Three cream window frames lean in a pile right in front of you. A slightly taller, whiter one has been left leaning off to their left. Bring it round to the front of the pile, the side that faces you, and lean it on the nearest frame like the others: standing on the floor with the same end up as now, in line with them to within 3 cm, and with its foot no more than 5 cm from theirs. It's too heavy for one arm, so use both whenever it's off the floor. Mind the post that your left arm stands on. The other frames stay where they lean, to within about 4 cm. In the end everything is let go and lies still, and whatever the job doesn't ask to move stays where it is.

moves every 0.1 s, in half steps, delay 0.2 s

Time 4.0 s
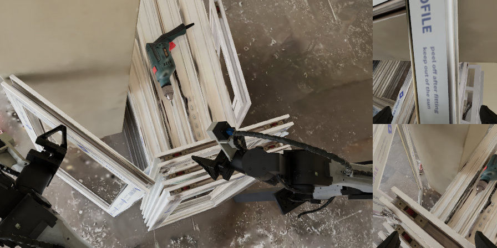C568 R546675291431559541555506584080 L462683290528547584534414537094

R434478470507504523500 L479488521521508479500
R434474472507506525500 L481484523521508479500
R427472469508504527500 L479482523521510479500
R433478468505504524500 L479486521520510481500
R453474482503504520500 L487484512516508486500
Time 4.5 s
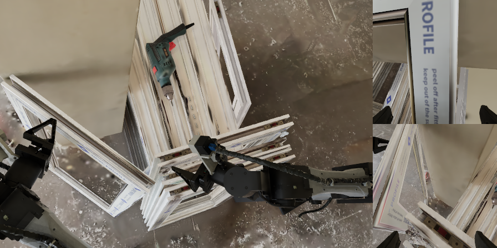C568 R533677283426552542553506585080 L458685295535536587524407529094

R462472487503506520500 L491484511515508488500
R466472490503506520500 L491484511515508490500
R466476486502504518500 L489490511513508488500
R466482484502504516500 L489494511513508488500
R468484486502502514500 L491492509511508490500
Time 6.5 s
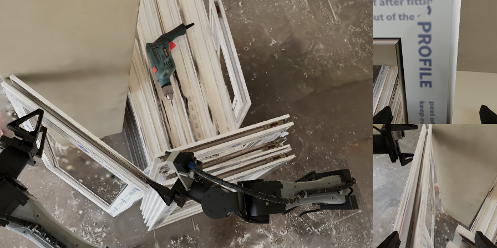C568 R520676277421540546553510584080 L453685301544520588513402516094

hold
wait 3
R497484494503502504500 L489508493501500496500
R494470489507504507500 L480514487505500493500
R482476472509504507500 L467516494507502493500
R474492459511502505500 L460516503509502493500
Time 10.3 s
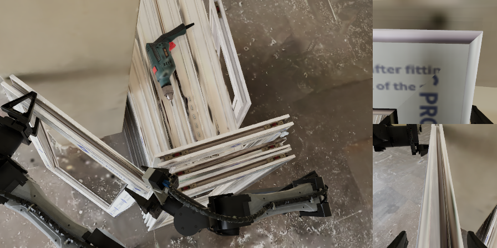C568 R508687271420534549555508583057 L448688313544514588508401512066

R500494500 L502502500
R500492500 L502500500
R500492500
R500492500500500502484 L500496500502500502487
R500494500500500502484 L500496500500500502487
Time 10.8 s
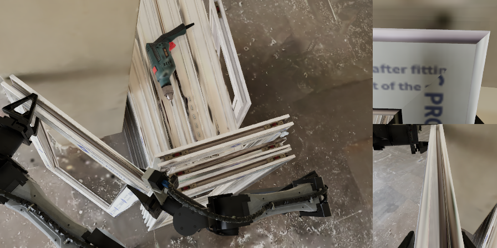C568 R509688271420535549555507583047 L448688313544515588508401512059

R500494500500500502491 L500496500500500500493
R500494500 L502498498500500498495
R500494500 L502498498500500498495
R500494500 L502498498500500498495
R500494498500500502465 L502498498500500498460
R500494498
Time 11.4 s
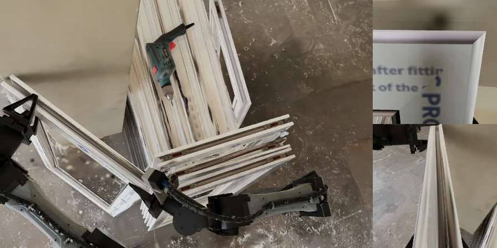C568 R509688271420535550555507583036 L448688313544514588509401511051

R500494500
R500494502
R500494500
R500494500
R500494500
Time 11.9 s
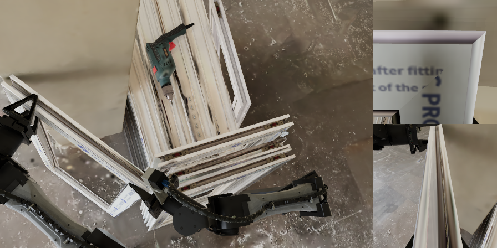C568 R509688271420535550555507583036 L448688313544514589509401511051

R500494500
R500494500
R500494502
R500494502
R500494500
R500494500
R500494500
R500496502
R500496500
R500494500
R500494500
R500496502
R500496502
R500496500
R500496500
R500496500
R500496502
R500496500
R500496500
R500496500
R500496502
R500496502
hold
R500492500 L500492500
R500488500 L502486500
R502478498 L502478498
R502468498 L503468494498500500490
R501458494498500502490 L505460489
R503450494 L508450487
R505440489 L512442484
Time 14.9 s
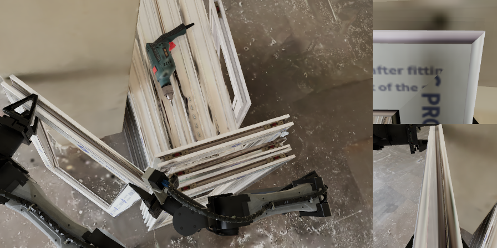C568 R509688271421535550555507583036 L448688313543515589510401512051

R506432485 L515432478500504500490
R508426481501500508490 L517426476
R511420478501498510490 L521422473
R512420486503500510490 L521422479506506497490
R511422492506498511490 L518420482506504497490
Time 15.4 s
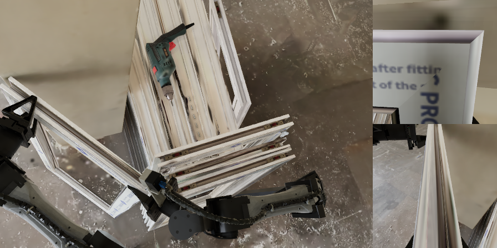C568 R508687269422539549556508582036 L448688311542519588512402516052

R510420497506498511490 L516420484505504495490
R512420498506498513490 L516420486505504495490
R510420499506498513490 L516420486507504495490
R510420501508498513490 L515420488507502495490
R508422503508498513490 L515422488507502495490
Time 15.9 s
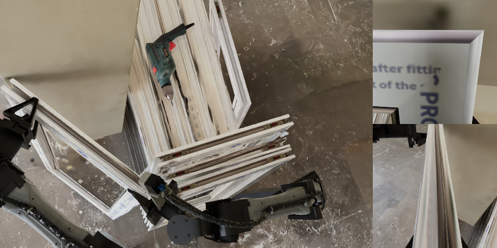C568 R508687268423541549557508582036 L448688311543520588512402516052

R508426503508498513490 L513424490508502497490
R506432501508500515490 L511426490508502499490
R504442503508502513490 L511432492508502499490
R504452503506502513490 L511438494508502501490
R505460505506504511490 L514446498508504501490
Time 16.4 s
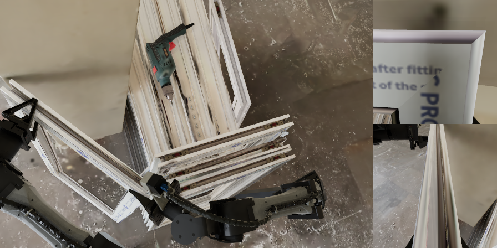C568 R509683267421540547554508583036 L448686309543520588509402518052

R504468503503504510490 L514456498508504501490
R506472503501504508490 L516466498506504499490
R506478501499504508490 L514474496
R504482501499504506490 L511484494
R503490504497504506490 L508494497
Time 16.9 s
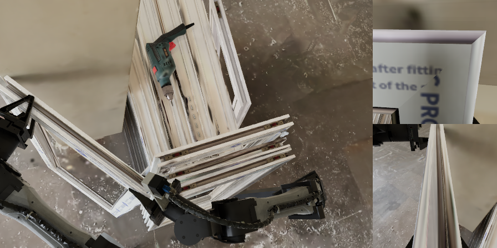C568 R509680267421536549554506584036 L448680310543517589510402514052

R499496504495504505490 L504504499
R497502506495502505490 L502508500
R497502506494502503490 L500510500
R497504504494502503490 L500510500
R497504504494502503490 L500508500
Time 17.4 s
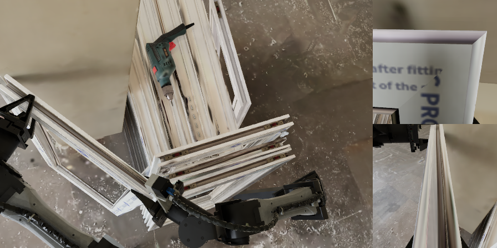C568 R510678267420535549554506584036 L449678309543517589510401514052

R495504505494502503490 L500508500
R497504504494502503490 L502508502
R496504503494502503490 L502508502
R496504501494502503490 L500508500
R496504499 L500508500
R496504499 L500508500
R496504499 L500508500
R496504499 L500506500
R494504497
R492506497
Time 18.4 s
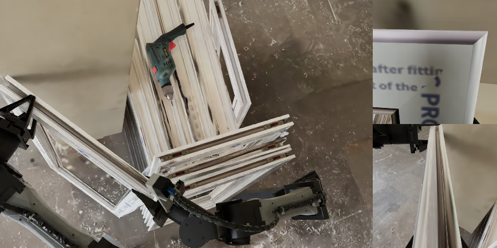C568 R510677267421535549555506584035 L450679309544517588508401515052

R492506497 L498496502503500506490
R492506497 L498496502503500506490
R492506497 L498496502503500506490
R495498491499498504490 L495488495507498509490
R498492486499498506490 L494480489512498515490
R503484475495496509490 L497470478515498524490
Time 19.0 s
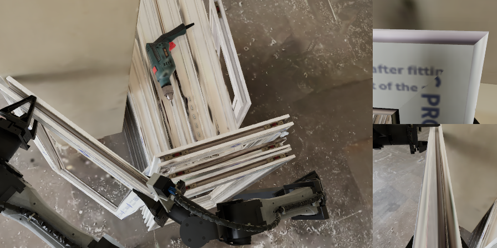C568 R511677267421536549555506583036 L450680309544517588507401515052

R508474467492494513490 L496454468521496534490
R514464456488492514490 L502442453519494540490
R523456446486490516490 L509430442520494544490
R539448442481486513490 L516418435518492544490
R550448437479482507490 L523412430518490544490
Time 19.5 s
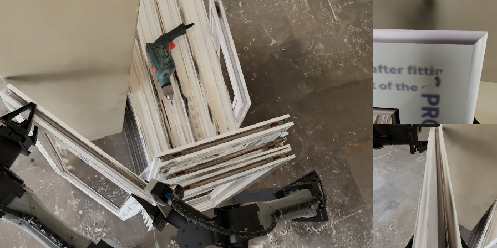C568 R511680263421537549554505584036 L449683304543516589506401515052

R560450434476478503490 L527410428516486544490
R566456433473476497490 L529412428514484547490
R574464438471474494490 L531412431514484547490
R579474439468472490490 L533412433512482547490
R583486443468470486490 L536414435514482547490
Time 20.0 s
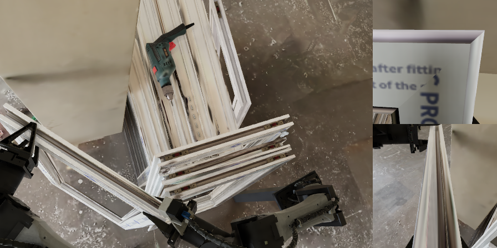C568 R519672253417536542547507588036 L455674290534518592509402516052

R587494444467470482490 L536412439514482547490
R566508453470474484490 L521426461514488547490
R571518454469474480490 L522424467515490549490
R577528454468472474490 L526424466515490552490
R563540457470474474490 L513436474515492552490
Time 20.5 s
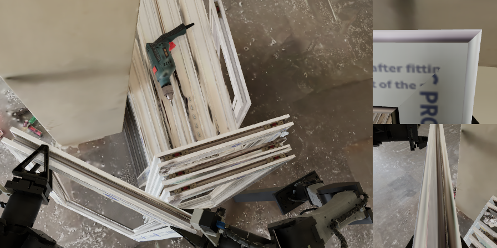C568 R532662247414539532538510592036 L464664278524521595508402519052

R577540459472472469490 L520430469515490552490
R590540460473470467490 L528426470515490552490
R576546462473472467490 L517438480515492550490
R586546466475470465490 L524434481513492551490
R595548469477470461490 L530432484513492551490
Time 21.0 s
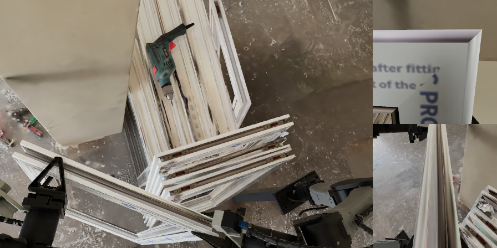C568 R543659245414546521530512595036 L473657270516522596511403520052

R583556471479472462490 L519442491513496551490
R594558475480470458490 L525438493513496551490
R600560481480470454490 L530436498513498553490
R586570479482472454490 L519442504513498555490
R593568484482472452490 L521436505514498557490
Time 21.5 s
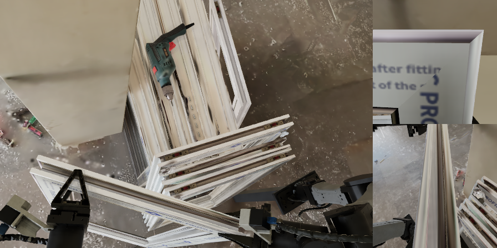C568 R555653245414550512522515597036 L483652264510523597509403522051

R599566489484470452490 L523432507514498557490
R587570488485472451490 L511434511514500559490
R598566491487470451490 L519428510516500558490
R604562492487470451490 L524424511516498556490
R593564490488472453490 L514430516514500557490
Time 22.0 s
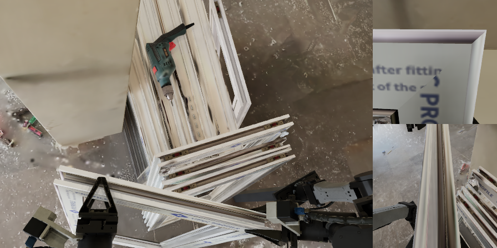C568 R567649246416554503514517598036 L494648261505524597508403524051

R602560495490472455490 L520424517515498554490
R607554498492472457490 L525422521515498550490
R590558494492474459490 L511426525515498552490
R593554498495474460490 L516426526515498549490
R595552502495474462490 L520428528514496547490
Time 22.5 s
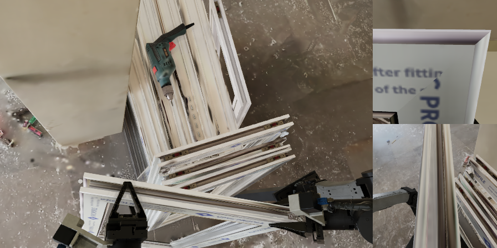C568 R580647250420559496508518598036 L507645260504525597507403525051

R591552504496474466490 L521428534516496546490
R589550504496474468490 L521430538516494544490
R579552500496476470490 L517436540516494544490
R568552497494478473490 L508440545514492545490
R552550495495480476490 L497442551516488544490
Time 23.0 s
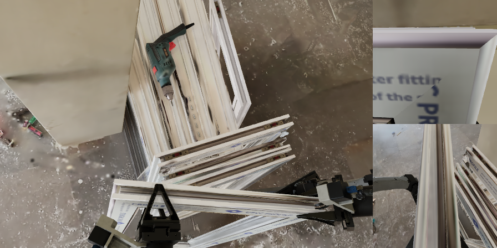C568 R595644254422562489501518598036 L522643259507527596506404527051

R542546496493480479490 L491442558518486546490
R538544495491480481490 L492448562518484544490
R537542493492480483490 L497454565518484544490
R537540491490480485490 L500456564518484542490
R535538489488480485490 L501460566520484542490
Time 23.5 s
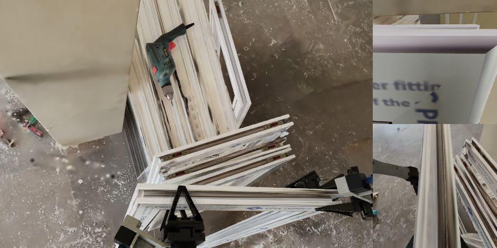C568 R604644257423562485496519598036 L531643258507528596505404528051

R524538483488482485490 L489460566518484542490
R520536481488484485490 L487462566520482542490
R520534481486484486490 L487460566520480542490
R515532480486484486490 L482460565520480544490
R515530480486486488490 L484460565520482542490
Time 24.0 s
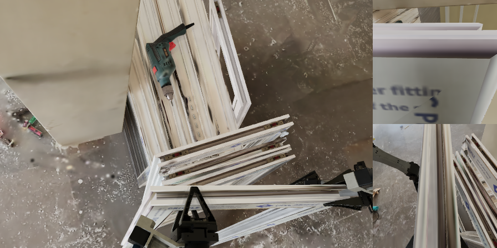C568 R609645259423561482493519598036 L536644258507528596504404528051

R513530480486488488490 L486462560519484540490
R514528482487488490490 L487464556517486538490
R514526482487488490490 L487462556517486538490
R512524482487490492490 L489464552517488536490
R512522482489492491490 L488466550515490534490
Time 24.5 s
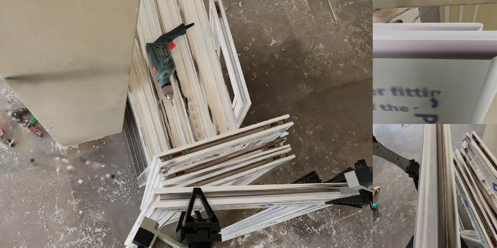C568 R611646260424562481491519598036 L537645258507528596503404527051

R510522481489492491490 L487466552515488534490
R510522483489492491490 L485466554515488534490
R508522483487494492490 L485466554515488534490
R508522483487494492490 L485466556515488534490
R508522483487494492490 L483466557515486534490
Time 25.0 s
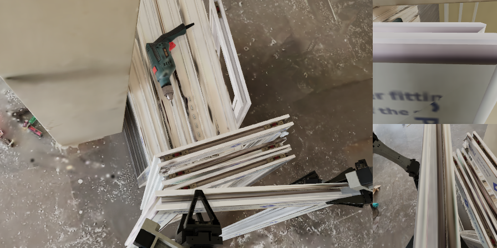C568 R611646260424562481490518598036 L538645257509527596503404527051

R508520483487494490490 L483466557515486534490
R508520483487494490490 L483466557515486534490
R508520483487494490490 L483466557515486534490
R508520483487494490490 L484466559515486536490
R508520483487494490490 L484466559515486536490
R508520483487494490490 L484466559515486536490
R508520483487494490490 L484466559515486536490
R508520483487494490490 L484466559515486536490
R506522485489492489490 L480470563515484534490
R502524486488490487490 L477472568517482534490
R496522486492488489490 L467474571519474534490
R490520487495488491490 L459474574521466534490
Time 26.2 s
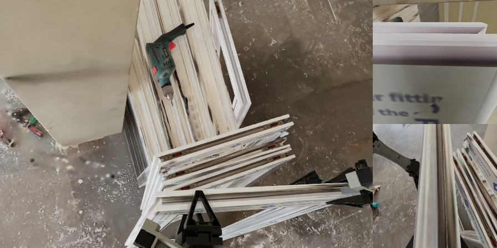C568 R611646260424562481490518598036 L538645257509527596503404527051

R494516485497486492490 L461474568520464532490
R500514482497486496490 L460474566520460532490
R507516475494480497490 L468474563520458532490
R514520466490476497490 L476474560520456530490
R522524465486474498490 L486478560518456530490
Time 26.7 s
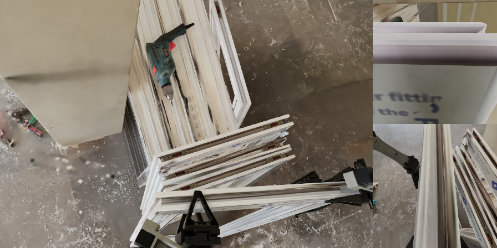C568 R612648261425564481489516598036 L539649257508524597501403524051

R526528466481472496490 L495480557516456528490
R528534466480466499490 L501486550516454526490
R531536464476462499490 L506488546518454526490
R529544462476460501490 L507498535519454524490
R525546460474458505490 L508502527521454523490
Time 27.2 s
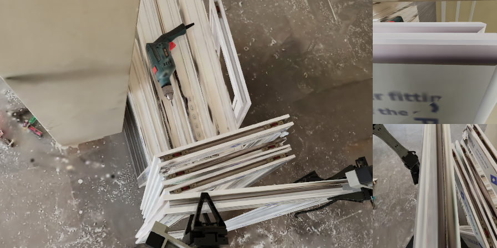C568 R617652263426564479486515598036 L544653256505523597500403524051

R515550460473458508490 L500508518521454523490
R505548459469456512490 L493510509521454523490
R491546463466456515490 L485510506521454523490
R482542468462456517490 L479512507519456522490
R469542478456458518490 L469514512517454522490
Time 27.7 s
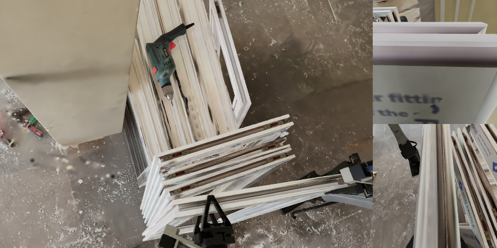C568 R623663267427564476479513597036 L550664255500521598498402521051

R458542489450462519490 L466516517515452522490
R457538492448464521490 L465516523515454522490
R459532493447468523490 L465516527513456520490
R466524490445474523490 L474512530513462520490
R474516485445478523490 L480506529511464521490
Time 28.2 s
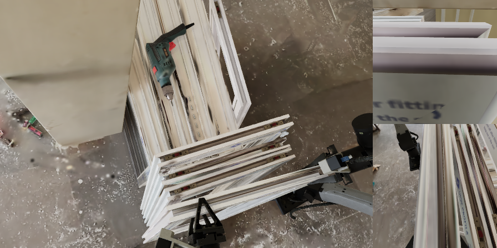C568 R619676274430564468470514594036 L548676255493522597496402521051

R480500472445482523490 L483494526513468520490
R486494468443486524490 L485490524511468521490
R487490465443490524490 L485488524511470521490
R488488467443492524490 L485488524511468523490
R490486467446492521490 L487488524511470523490
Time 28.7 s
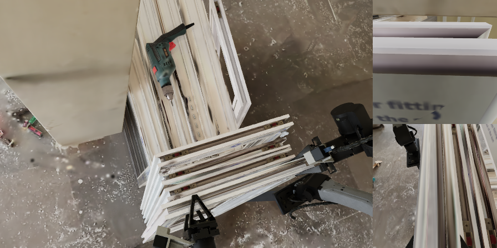C568 R617682279431563464466515593035 L547682257489523597495403522051

R488484469448492521490 L489486522511472523490
R490484471450494521490 L489486522511472523490
R490482469450494521490 L488484520511472523490
R490484471452494518490 L488484518509474523490
R490484473454494518490 L488484518509474523490
